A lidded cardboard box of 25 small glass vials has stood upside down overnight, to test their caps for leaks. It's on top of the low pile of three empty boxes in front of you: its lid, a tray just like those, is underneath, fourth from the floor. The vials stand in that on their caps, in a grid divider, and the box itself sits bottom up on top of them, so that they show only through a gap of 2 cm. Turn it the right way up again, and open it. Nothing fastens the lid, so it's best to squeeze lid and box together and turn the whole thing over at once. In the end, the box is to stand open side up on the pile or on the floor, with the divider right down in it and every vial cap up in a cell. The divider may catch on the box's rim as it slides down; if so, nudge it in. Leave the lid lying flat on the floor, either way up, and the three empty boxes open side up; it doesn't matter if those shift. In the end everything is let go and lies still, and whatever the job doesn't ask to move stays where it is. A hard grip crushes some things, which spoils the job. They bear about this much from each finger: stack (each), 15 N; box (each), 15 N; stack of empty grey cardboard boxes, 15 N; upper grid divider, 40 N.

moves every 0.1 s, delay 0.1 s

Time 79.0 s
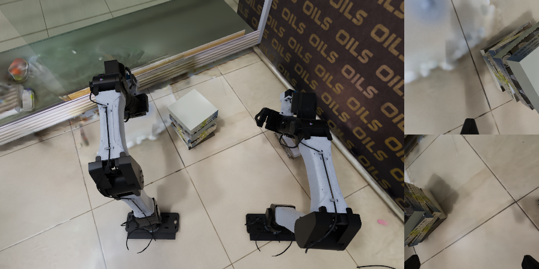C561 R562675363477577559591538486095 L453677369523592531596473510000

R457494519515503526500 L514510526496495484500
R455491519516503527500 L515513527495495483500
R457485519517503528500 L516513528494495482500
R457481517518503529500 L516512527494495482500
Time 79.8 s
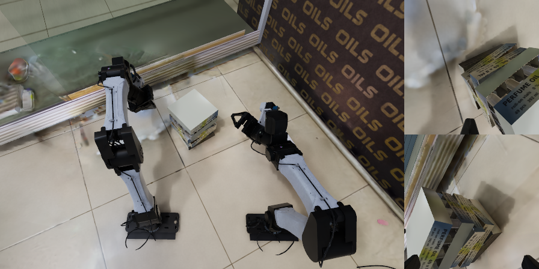C561 R538684368452549572564576491095 L459688385544587523583451525000

R465471500516501532500 L522512520492495481500
R466475497515501532500 L523512521493495481500
R468483495511501532500 L524512520492495481500
R470488493509502532500 L524512519492495480500
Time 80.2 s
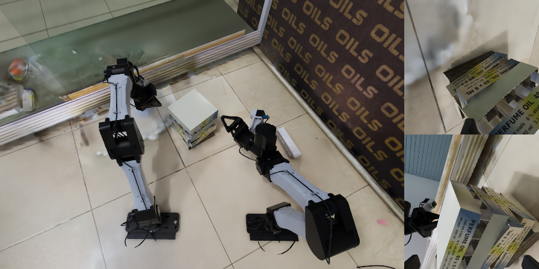C561 R526685365440528575541591499095 L463694392555581519574441534000

R475492493506503529500 L523509517493495482500
R481491494505503526500 L520507513494496484500
R487488496504504523500 L518503510495497486500
R491486498504504519500 L516500509496497488500
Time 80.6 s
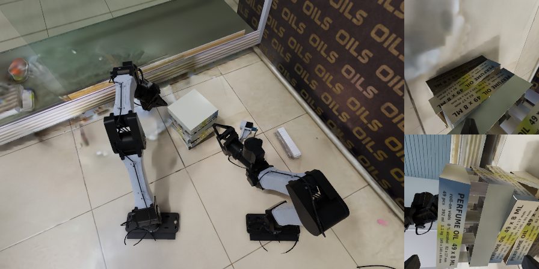C561 R517693361435518574521598496095 L468700397565574517564435541000

R495484499505503515500 L513499506497498491500
R497487500504503511500 L513500505497498491500
R498491500503502509500 L512501506497499491500
R496496499502502507500 L512503506496499491500
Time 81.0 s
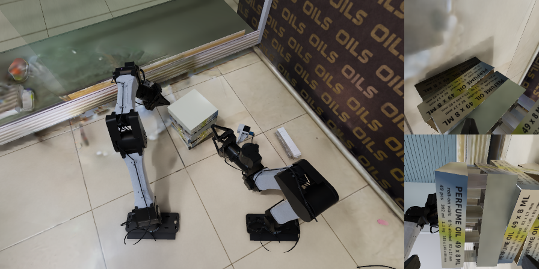C561 R515693361435510575510599495095 L470700399569571517559432544000

R497499499501502506500 L512504505496499491500
R497499498501501505500 L512502503496499492500
R498498499501501505500 L512500503496499492500
R497499499501501505500 L511501503496499492500
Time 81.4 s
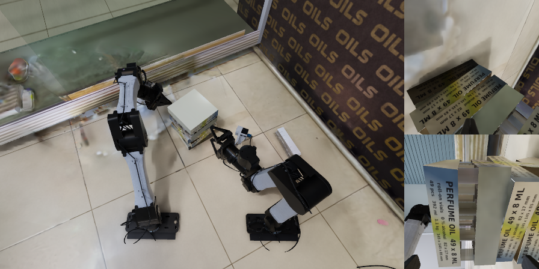C561 R513695360435509575506600494095 L472702401571568517556431546000

R497499499501501504500 L510502503497499492500
R499497499501501504500 L508500501497499493500
R500494500502502503500 L507499500498500494500
R501493500503502503500 L507499499497500495500
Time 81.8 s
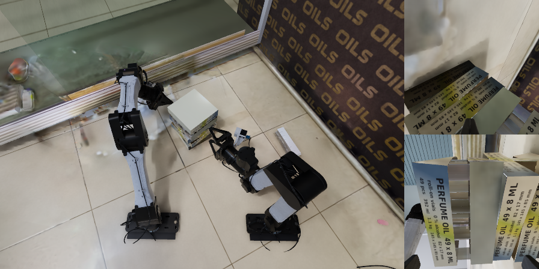C561 R512697360434509575504600492095 L473702402573566517553429547000

R500494500502501502500 L507500499497500495500
R501495500 L506500499497500495500
R501496500 L505499498498500496500
R500495500 L504498498
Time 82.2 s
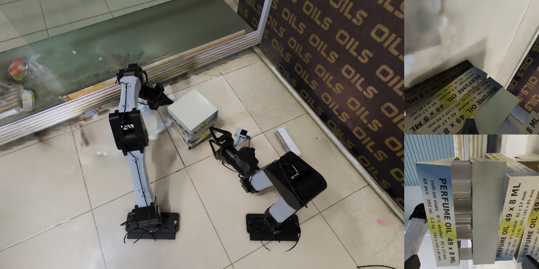C561 R513696360435508575503600493095 L474703402575565516551429548000

R500496500 L503497498
R500498500 L502498498
L500499499
L499499499
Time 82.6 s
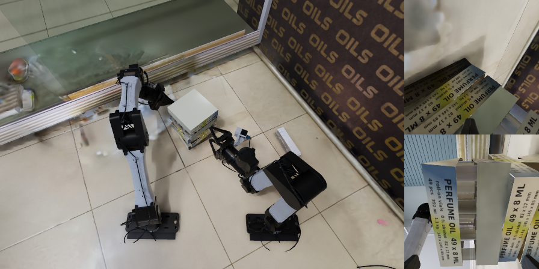C561 R513695360435506576502600494095 L475703402576563516550428548000

hold
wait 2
R497500504500501500500 L503499498
R493500508500502500500 L508499496500501501500
R490499512500503500500 L512498494
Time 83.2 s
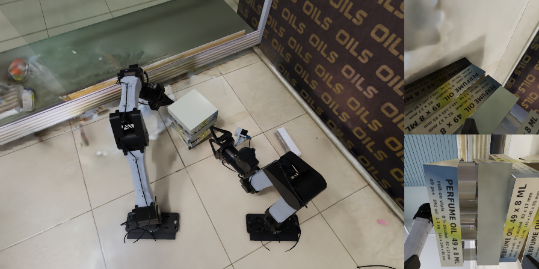C561 R513696360435506576502600494095 L475703402576563515550429549000

R488496514501503500500 L514494494
R490495514501504500500 L512490495504501501500
R494498510 L507486499505501501500
R495501509 L504485501506501502500
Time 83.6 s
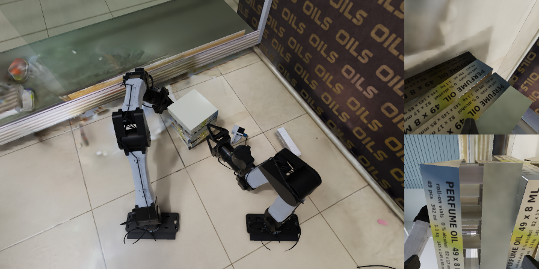C561 R510694363437504578501600495095 L479706399577563511550430551000

R494502510 L505487500505500501500
R492503511499502499500 L507488499505501501500
R491502511 L509488497504501501500
R493503509499502498500 L508487498505501501500
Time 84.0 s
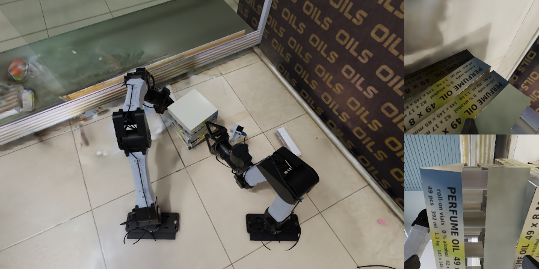C561 R508694365439504579501600495095 L481705398577563511550430550000

R495501507 L505488499504500501500
R497502505 L502488500504500501500
R497503504 L500489502504500501500
R497503503 L500489501504500501500
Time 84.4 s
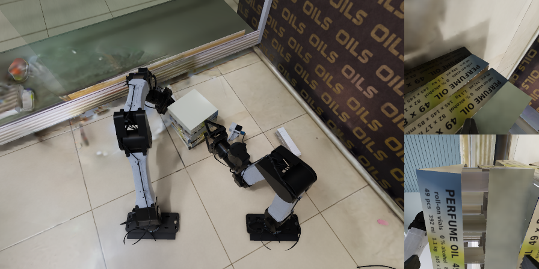C561 R508694366440504580501600496095 L483705398577563511551430550000

R497503503 L500489501504500501500
R497502503 L500489501504500501500
R498502502 L500490501504500501500
R499502501 L500493501503500501500
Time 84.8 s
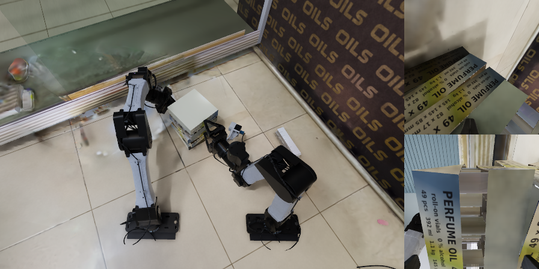C561 R507694367440505580501600495095 L483703398577563512551429549000

L500498500
L500503500
L500504499
L499503499
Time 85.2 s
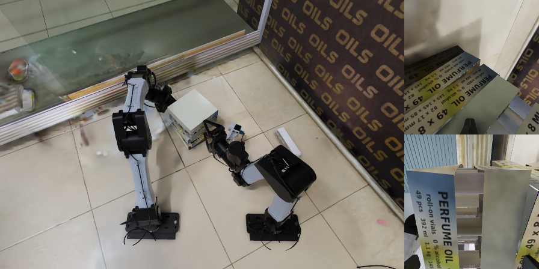C561 R507695367440506580503600494095 L483701398576563513551428547000

L499502500
L499502500
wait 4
L502501498
L505501495
L509501489
L513497486
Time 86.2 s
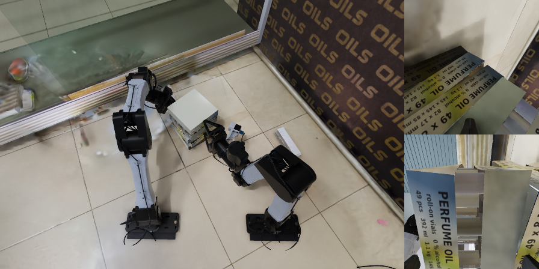C561 R507695367440506580503600494095 L483703397576563513551429548000

L516494484
L518494483
L519496484
L516497486497501498500
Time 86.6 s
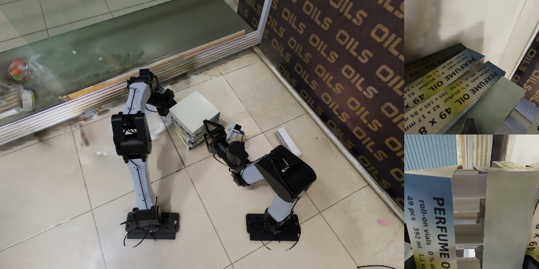C561 R507695367440506580503600494095 L485702394575564516552428546000

L515498487496501498500
L515499486496501498500
L515498485496501498500
L517499483496502498500
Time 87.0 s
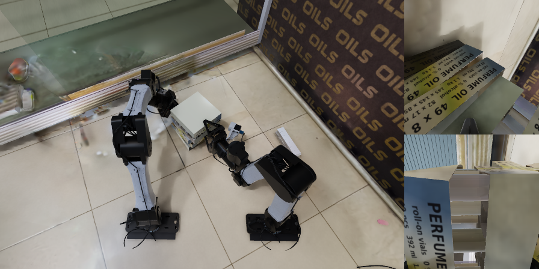C561 R507695367440506580503600494095 L486702393575564518552428546000

L517499483495502498500
L514500485495502498500
L512500487495502498500
L510500488495502498500
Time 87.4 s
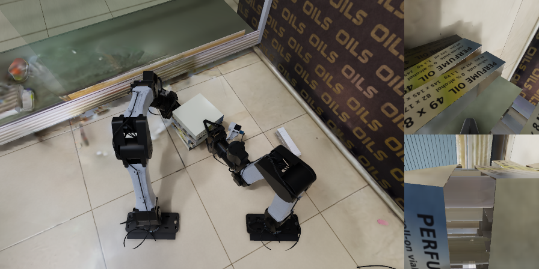C561 R507695367440506580503600494095 L488702391574564518552428545000

L510500489496502498500
L510500489496502498500
L509500489496502498500
L507500491496501498500
L504499494497501498500
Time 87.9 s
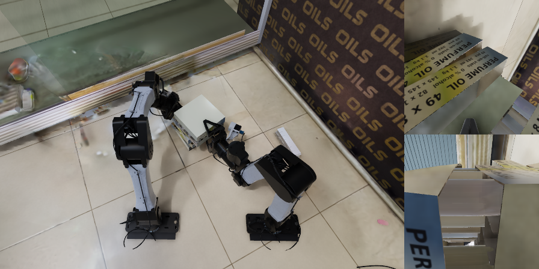C561 R507695367440506580503600494095 L490702390575565516553428546000

L501499496497500498500
L501499497
hold
hold
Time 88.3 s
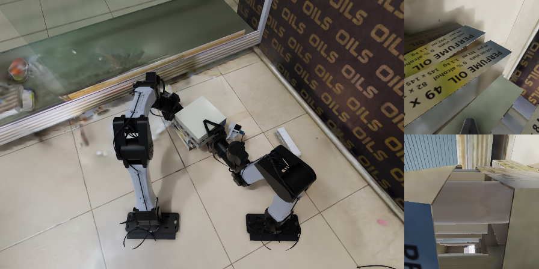C561 R507695367440506580503600494095 L491702388575564514552429547000

hold
L499500502
L499500502
L499500502
L499500502
L499500502
L499500502
R500499500500500501495 L499500502501500500507
R500500500500500501495 L499499502
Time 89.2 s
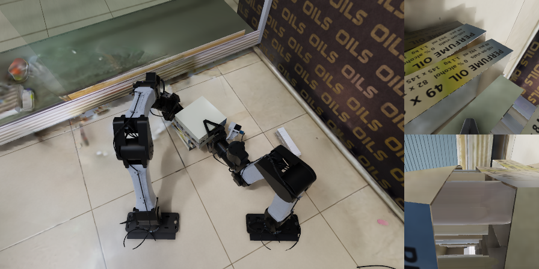C561 R507695367440506580503600494094 L491702388576564513552429548000

R500499500500500501495 L499499502
R500498500500500501495 L499500502
R500498500500500501495
R500499500500500500495
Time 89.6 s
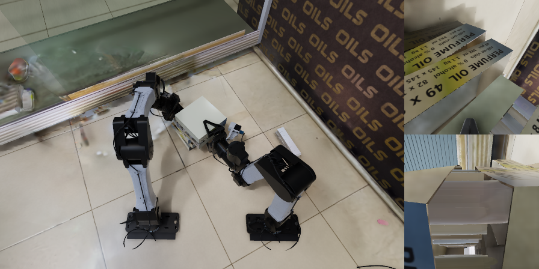C561 R507695367440506580502600494088 L491702388576564513552429548000

hold
hold
R500499500500500500507
L494499508
L489499514
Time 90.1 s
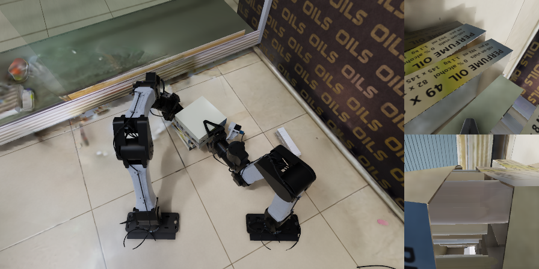C561 R507695367440506580502600494087 L491702388576564513552429548000

R499495501 L483499521
R499491502 L476504524
R498480503 L470507525
R497468503 L469508524500499503500
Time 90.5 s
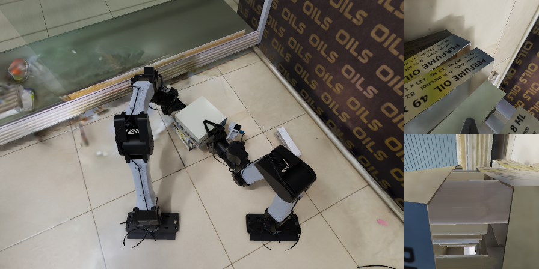C561 R507695367440507580503600494087 L489699394578562513550427547000

R498455503 L472507521
R498443502503500502500 L475507519499500503500
R498445502506500504500 L481508512499500503500
R498436503502500501500 L486509505498500503500
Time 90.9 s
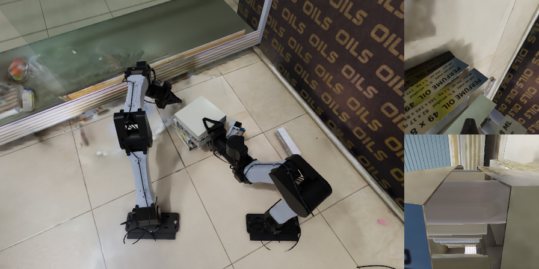C561 R507692367441517579508599485087 L482698402578561514550426546000

R497426503499500498500 L490510499498500503500
R498428503 L491509501499500503500
R498435502500500498500 L491509503500500503500
R499451501496500494500 L491509504501499503500
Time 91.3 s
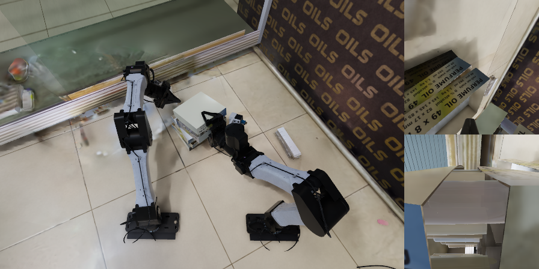C561 R506682367442528577515596476087 L482699402578561512550427547000

R499461501492499488500 L491509504501499503500
R500458500492498487500 L493508503501499503500
R500454500494497487500 L495507501500500503500
R499455501494496486500 L498507500
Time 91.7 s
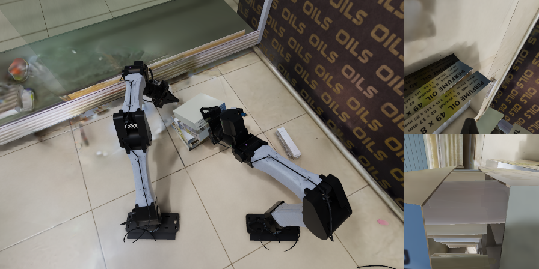C561 R507679367448550569530587460087 L480699403577562513550427547000

R499463502494495485500 L499505500
R499471501492494483500 L500503500
R501476499492493482500
R502476499493492481500
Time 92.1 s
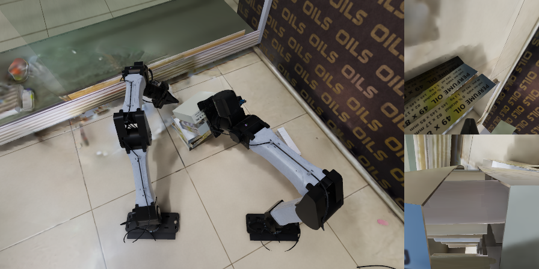C561 R506672368455568559546574450087 L479701403576563513552428547000

R502476498494489481500
R503476498495488481500
R504479497496486481500
R505482495496484481500
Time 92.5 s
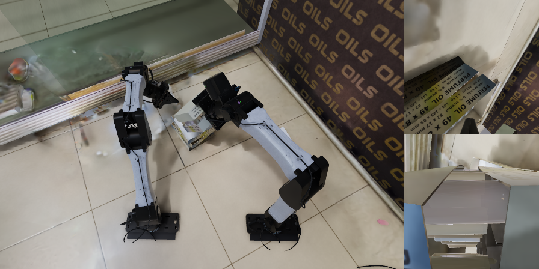C561 R505668369466582546564556447087 L479701403576564513552429547000

R506486494497482481500
R507488493497480481500
R507490493503474482500
R507491492508467482500
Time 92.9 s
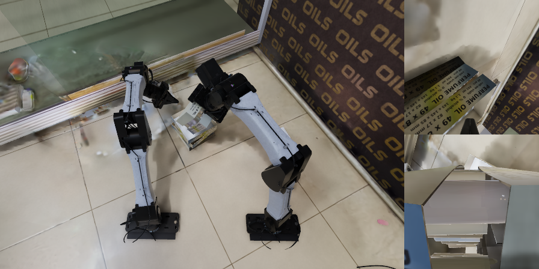C561 R504666370474590536581540457087 L479701403576564513552429547000

R507492492513457480500
R505489495518448479500
R501487499521441478500
R500486501523438478500
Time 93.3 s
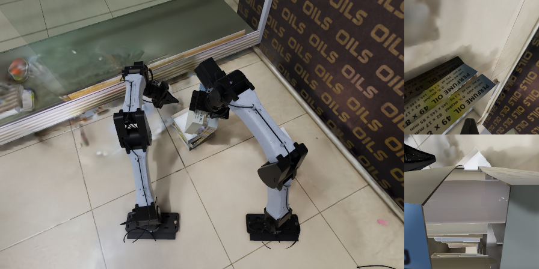C561 R504667367479592532597524496087 L479701403576564513552428547000

R500486501524436477500
R499486502524436477500
R500486502524436477500
R500487502524436477500
